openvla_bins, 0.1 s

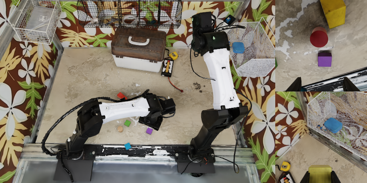R 341 -211 724, 65 -22 73, 61 72 -32, 29. L 64 172 866, 1 49 87, 91 37 -21, 55. Camera 925, -2 -48 -87

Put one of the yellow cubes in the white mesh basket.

130 127 127 128 129 129 0 128 128 128 128 128 128 145
